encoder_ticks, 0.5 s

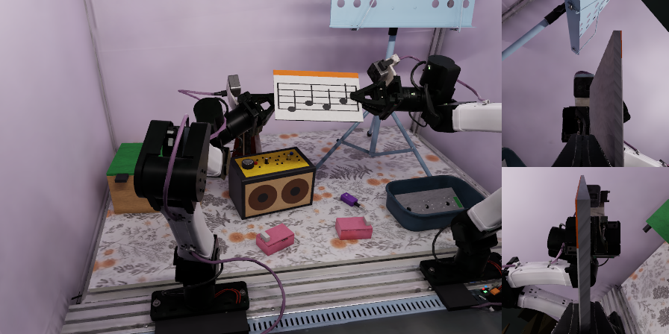R joints 15 64 43 30 -70 58, 238 -79 357, 10 99 5, 65 -2 -76, 4. L joints -16 68 28 70 48 -78, 263 99 356, 36 -87 33, -63 4 78, 0. Camera -568 289 688, 84 -13 -52, -15 -99 1
2217,2773,2540,2392,1250,2710,4,1866,2820,2364,2848,2594,1155,0

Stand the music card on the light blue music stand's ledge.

2217,2773,2530,2381,1256,2712,0,1866,2822,2355,2836,2588,1155,0
